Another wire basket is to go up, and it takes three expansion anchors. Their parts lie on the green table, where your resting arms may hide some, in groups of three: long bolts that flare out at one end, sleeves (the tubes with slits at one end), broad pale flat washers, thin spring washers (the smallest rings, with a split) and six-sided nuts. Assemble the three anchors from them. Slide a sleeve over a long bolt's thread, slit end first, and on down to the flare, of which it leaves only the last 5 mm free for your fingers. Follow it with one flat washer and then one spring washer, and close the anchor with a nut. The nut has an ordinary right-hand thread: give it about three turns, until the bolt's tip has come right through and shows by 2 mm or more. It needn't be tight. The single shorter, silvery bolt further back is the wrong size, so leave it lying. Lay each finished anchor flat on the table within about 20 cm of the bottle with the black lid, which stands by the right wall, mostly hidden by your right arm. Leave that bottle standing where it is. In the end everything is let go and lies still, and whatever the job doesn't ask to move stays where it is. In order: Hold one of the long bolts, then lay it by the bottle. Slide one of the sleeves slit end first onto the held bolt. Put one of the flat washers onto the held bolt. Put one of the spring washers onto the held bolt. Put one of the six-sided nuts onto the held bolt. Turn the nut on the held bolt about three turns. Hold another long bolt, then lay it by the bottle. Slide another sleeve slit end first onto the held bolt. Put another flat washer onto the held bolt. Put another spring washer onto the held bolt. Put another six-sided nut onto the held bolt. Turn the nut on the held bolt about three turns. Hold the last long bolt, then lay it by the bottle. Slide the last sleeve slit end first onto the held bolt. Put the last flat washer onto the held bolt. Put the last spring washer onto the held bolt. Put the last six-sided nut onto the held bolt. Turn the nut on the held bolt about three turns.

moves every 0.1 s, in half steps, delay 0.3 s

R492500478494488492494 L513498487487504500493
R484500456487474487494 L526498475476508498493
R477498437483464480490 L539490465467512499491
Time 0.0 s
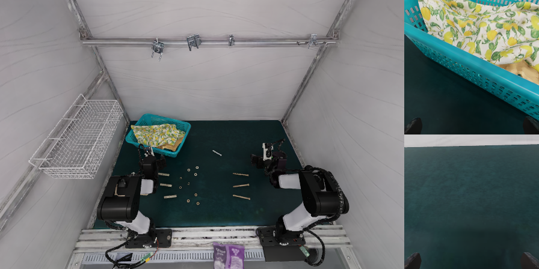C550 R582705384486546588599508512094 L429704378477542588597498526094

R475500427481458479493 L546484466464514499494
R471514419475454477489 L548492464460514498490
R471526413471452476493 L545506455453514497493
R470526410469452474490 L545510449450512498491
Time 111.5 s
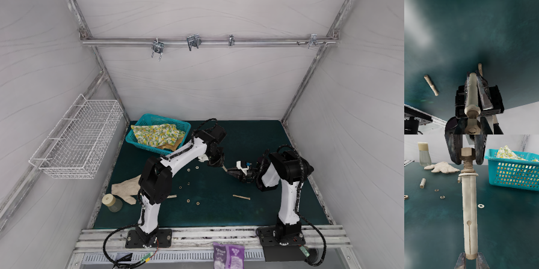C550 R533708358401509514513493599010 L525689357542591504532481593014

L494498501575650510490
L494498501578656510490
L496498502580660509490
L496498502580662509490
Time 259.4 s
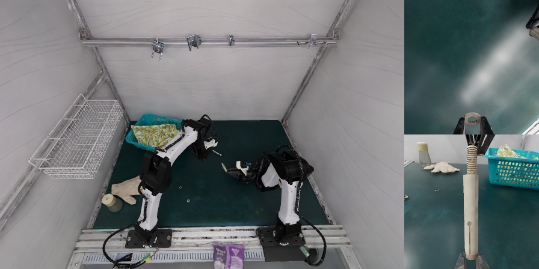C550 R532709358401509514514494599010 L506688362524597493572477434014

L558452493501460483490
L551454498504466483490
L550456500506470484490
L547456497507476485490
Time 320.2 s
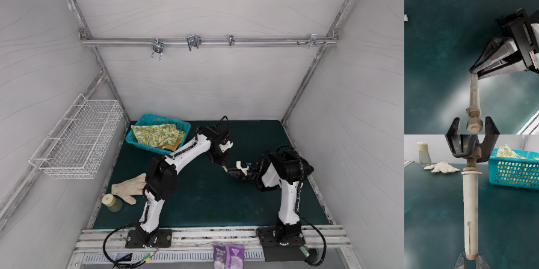C550 R533709358401509514514494599010 L526688358536593500582468452023

L501498496436340496500
L501498496436340496500
L500498497436340496500
L501498498436338496500
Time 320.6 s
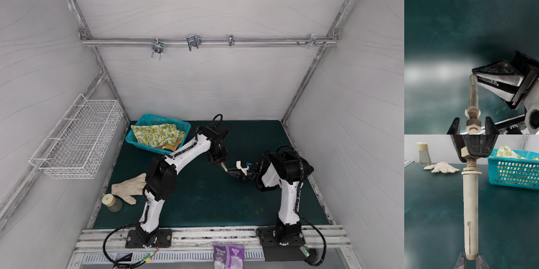C550 R533709358401509514514494599010 L526688358536593501588465533023

L501498498453382497477
L500498497470426499477
L501498498486462499489
L501498498493480499489
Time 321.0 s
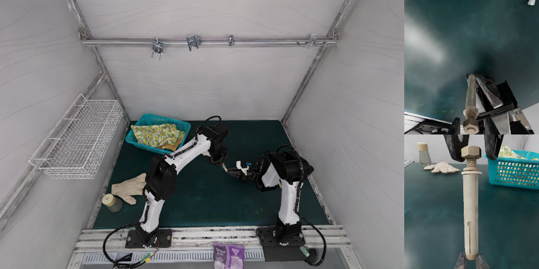C550 R533709358401509514514494599010 L526688358536593501537485592012

L501498498497490500489
L501498498516538500490
L501498498536586501490
L500498497551624501490
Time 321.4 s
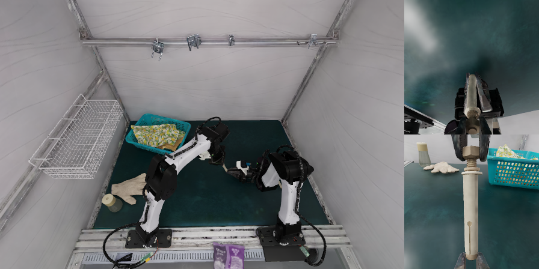C550 R533709358401509514514494599010 L526688358536593501527489596012

L501498496558646502490
L499500494564656501490
L499500494566662502490
L497500495567664504490
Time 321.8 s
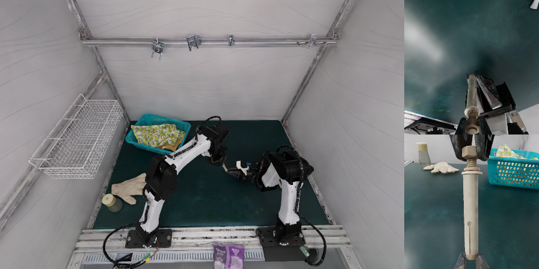C550 R533709358401509514514494599010 L526688358536593501563474573012

L497500495568666502490
L497502495568668502490
L494502495568668502490
L494502495567668504490
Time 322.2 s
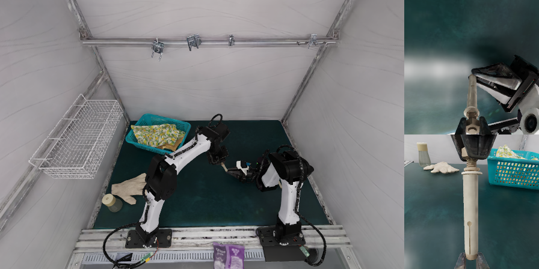C550 R533709358401509515514494599010 L526688358537593501593463492012

L493504496569668505490
L493504496569668505490
L491504498569668505490
L491504498569668505490
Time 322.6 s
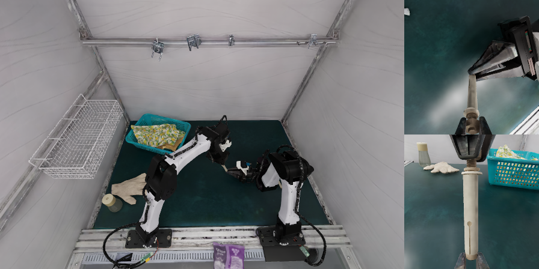C550 R533709358401509515514494599010 L526688357538593500564474428012

L492504501570668503490
L492504501570668503490
L494504501570668503490
L494504501570668503490
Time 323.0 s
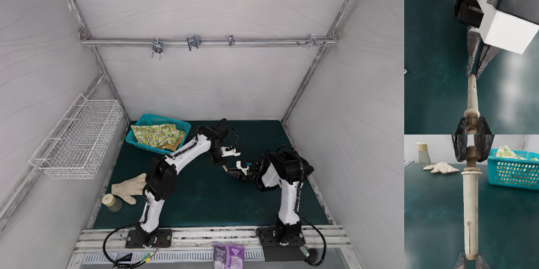C550 R533709358401509514514494599010 L526688357537593499484505401012

L496502502570666503490
L496502502551622504490
L496502502534578502490
L496502505519542502490
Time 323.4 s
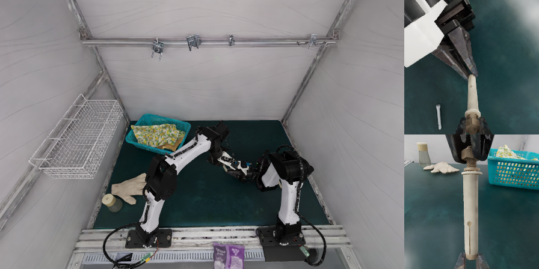C550 R533709358401509514514494599010 L526688357536593499427528438012

L496502505512524502490
L496502505509514502514
L497502503506510502512
L497502503504506501510
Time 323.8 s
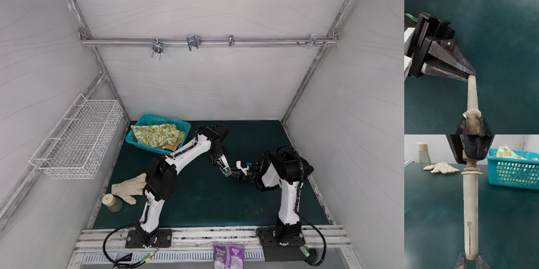C550 R533709358401509514514494599010 L526688357536593499412533465012

hold
hold
hold
hold
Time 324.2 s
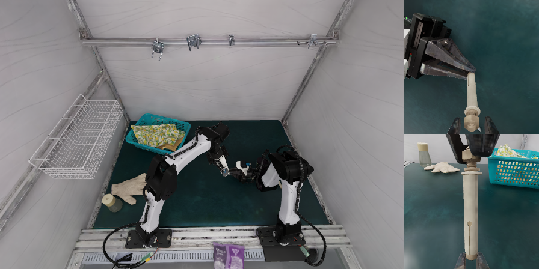C550 R533709358401509514514495599010 L525689358535594500410533471023

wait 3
L493484496
L487468497
L481454498
L477440499
L455452486500494500510
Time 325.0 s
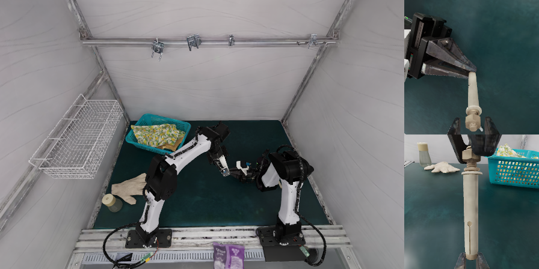C550 R533709358401509514514495599010 L525688358535594500410534471023

L460464482500496500510
L468474482500496500506
L485478490
L491488492
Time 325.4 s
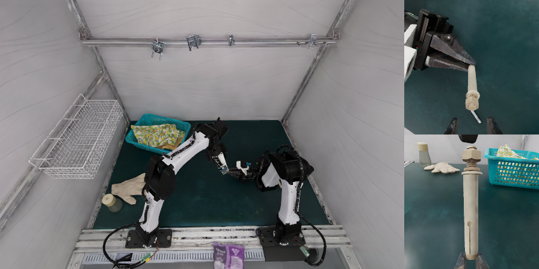C550 R533709358401509514514494599010 L521684357534594501411533469032

L492492494
L494488495
L493488496
L494490498
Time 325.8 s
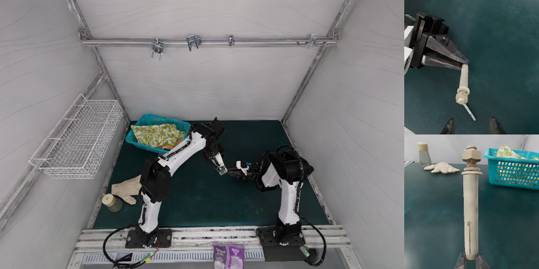C550 R533709358401509514514494599010 L520682357535594501411533468032

L496494499
L496498499
hold
hold
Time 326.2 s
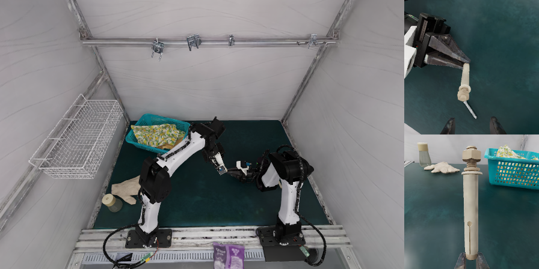C550 R533709358401509514514494599010 L520680356536593502411534469032

hold
hold
hold
R521494494491510492491
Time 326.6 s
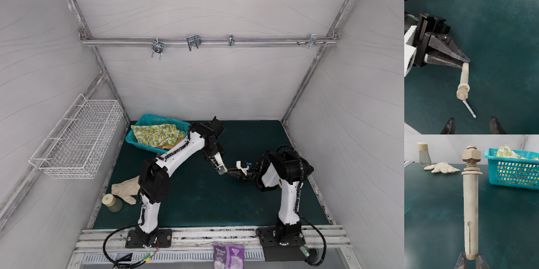C550 R533709358401509514514495599010 L519680356535594502411534468032

R543488489482522485491
R561478486477532478491
R570476493476538472491
R571494489467538470491
R572512482459538468491
R573522475453540469491
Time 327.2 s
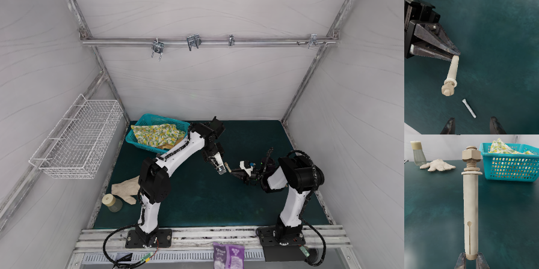C550 R541702356405518527527498596010 L519680356535594502411534468032

R574526467450540469491
R573528465450540469491
R575530463450538469491
R575526466453538469491
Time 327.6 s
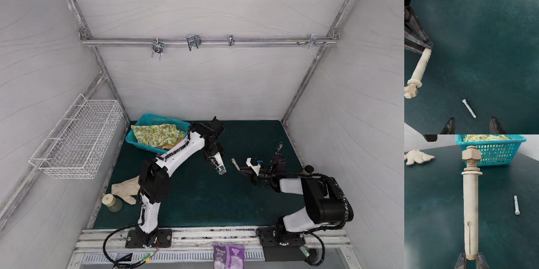C550 R551699354414533540544504590010 L519680356535594502411534468032

R577520470457538470491
R575516472463538469491
R575516472463538469491
R575518472463538469491
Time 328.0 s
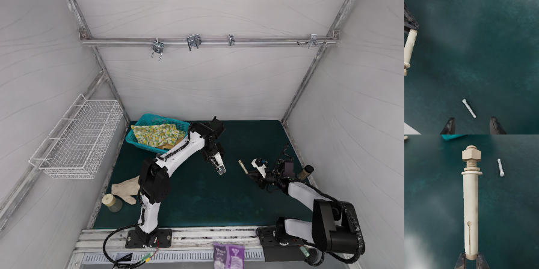C550 R563702349431555547564515576010 L519680356535594502411534468032

R579518474463538469491
R580520473465538471491
R580522473466540469491
R580520473467540470491
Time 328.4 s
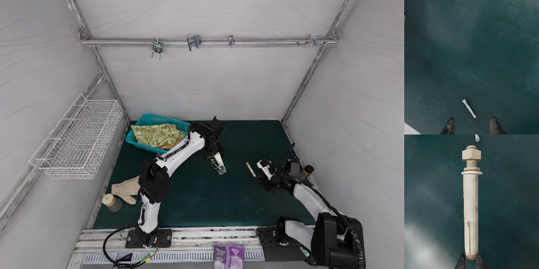C550 R572705346446569548576515563010 L519680356535594502411534468032

R579518474469540469491
R582516477470542470491
R582516477469542469491
R582520477470542470491
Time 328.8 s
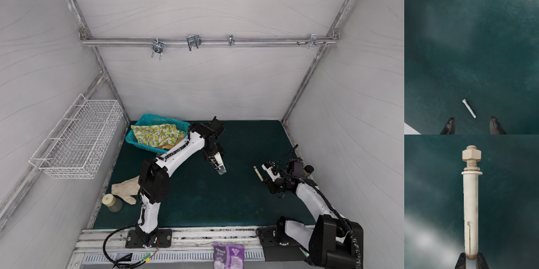C550 R584710341468585542589512544010 L519680356535594502411534468032

R575520479473538473491
R561514483479530478491
R549512488487522484491
R536512494493514489491
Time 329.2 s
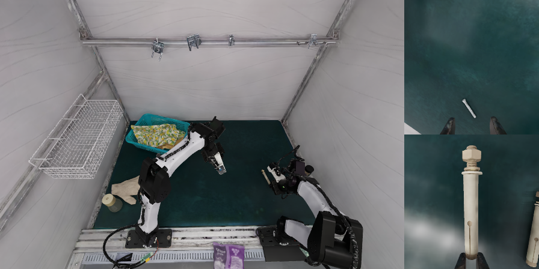C550 R593714338484592535596506529010 L519680356535594502411534468032

R531512497498510493491
R523514498499506494491
R519516495
R515514494
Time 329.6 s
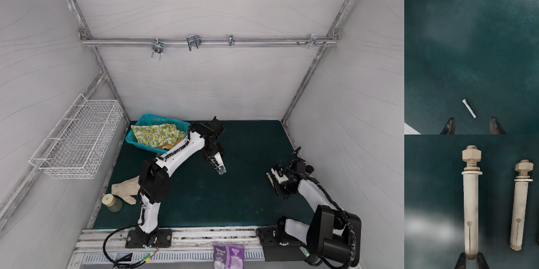C550 R598717337492595531598502521010 L519680356535594502411534468032

R514514496
R510514498
R507514498
R507508498
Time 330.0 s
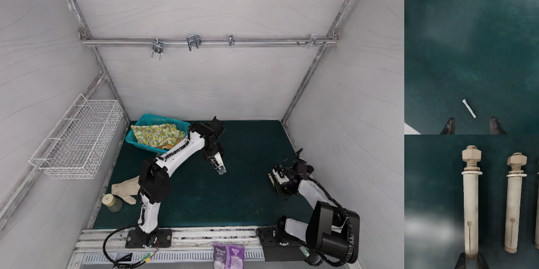C550 R600719336493595531598501520010 L519680356535594502411534468032

R507504498
R505500497
R507502495
R505502494
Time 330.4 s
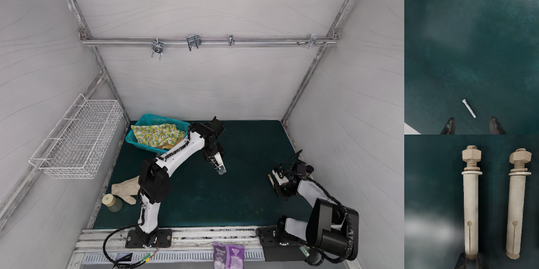C550 R600721336493595531598501520010 L519680356535594502411534468032

R505500494
R505500494
R504500495
R504500495
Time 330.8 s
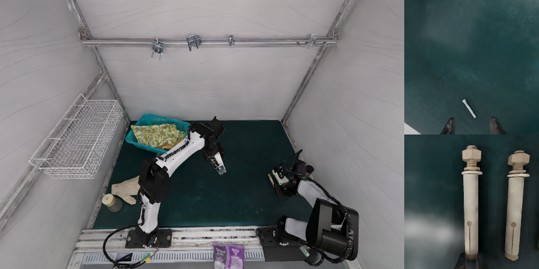C550 R600721336493595531598501520010 L519680356535594502411534468032

R501500496
hold
hold
hold
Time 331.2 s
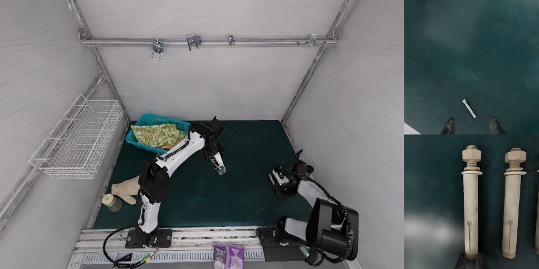C550 R601721336494595531598500519010 L519680356535594502411534468032

hold
hold
hold
hold
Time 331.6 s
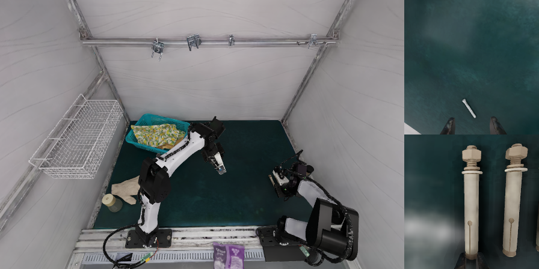C550 R601721336494595530598500519010 L519680356535594502411534468032

hold
hold
R499500502500500500514
R499500502500500500513
R499500502500500500511
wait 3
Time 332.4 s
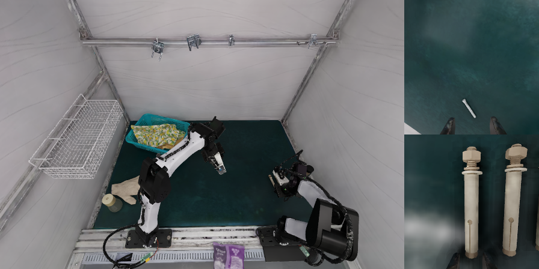C550 R601721336494595531598500519022 L519680356535594502411534468032

R501482496
R503464490
R504448485
R506438487
R487432494499498502509
R467428499496498502509
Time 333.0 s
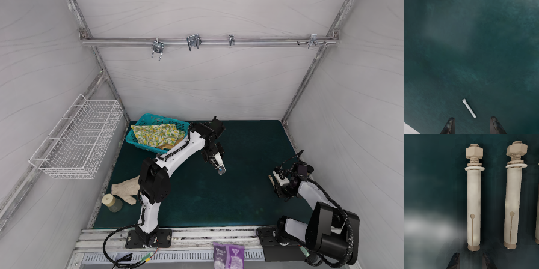C550 R601718334495595531598499519022 L519680356535594502411534468032

R452424505495498503514
R450422508495502503510
R469448500493508502506
R487474494493510502500
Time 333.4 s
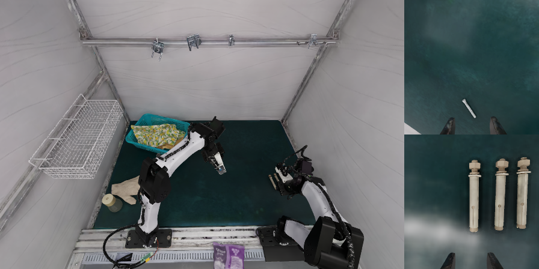C550 R598707335494594533598498522034 L519680356535594502411534468032

R498494490493510502500
R499494494496506502500
R500492500
R500492503
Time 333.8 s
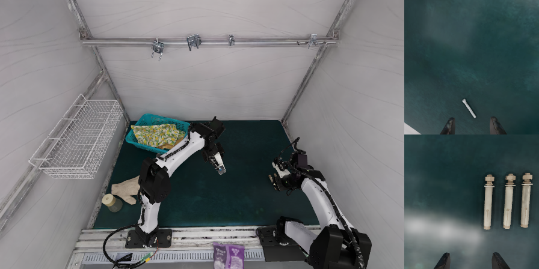C550 R594701336494595531598500520040 L519680356535594502411534468032

R501492506
R502492507
R501496506
hold
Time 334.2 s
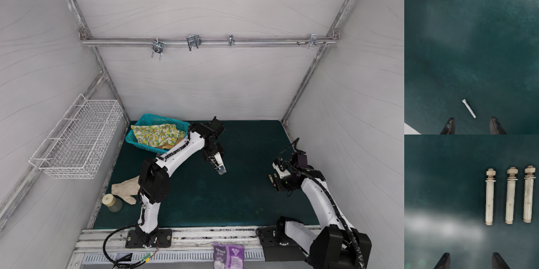C550 R594701335494595530598501519040 L519680356535594502411534468032

hold
hold
hold
hold
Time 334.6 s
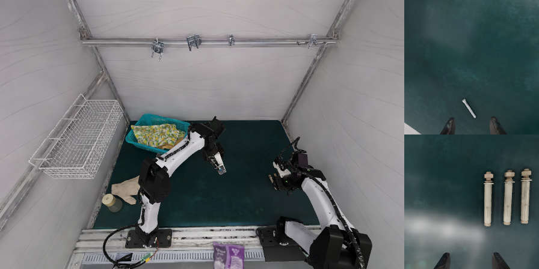C550 R594700336494595531598500519040 L519680356535594502411534468032

hold
hold
hold
hold
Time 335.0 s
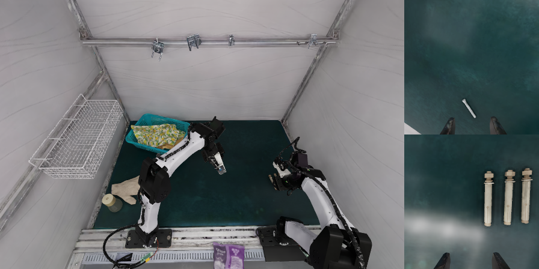C550 R594700336494595530598500519040 L519680356535594502411534468032

hold
hold
hold
hold
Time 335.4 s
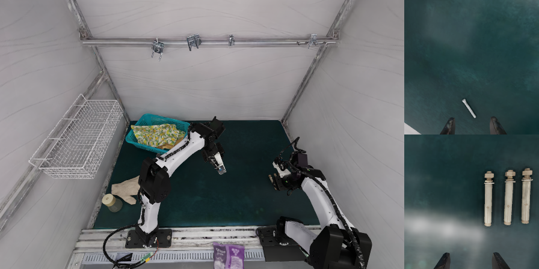C550 R594700336494595530598500519040 L519680356535594502411534468032

hold
hold
hold
hold
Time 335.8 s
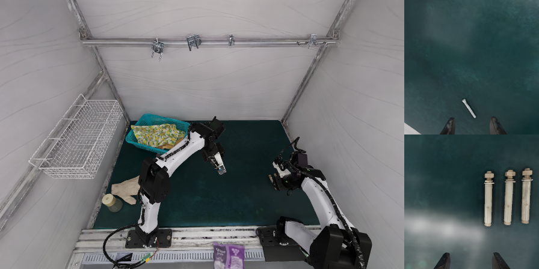C550 R594700336494595530598500519040 L519680356535594502411534468032

done
